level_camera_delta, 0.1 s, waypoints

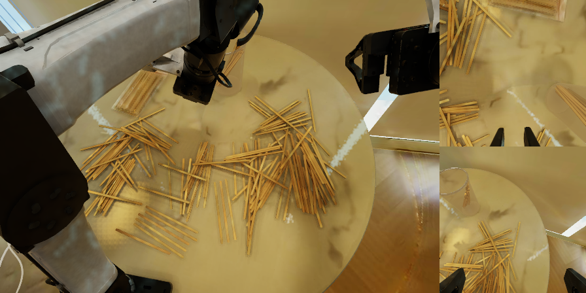R 204 270 272, -16 65 74, 98 4 18, 94. L -86 403 345, -28 91 30, 31 -21 93, 20. Camera 551, -7 88 46, 100 8 0

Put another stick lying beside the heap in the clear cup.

R500500499499501500501 L477560466506517549501
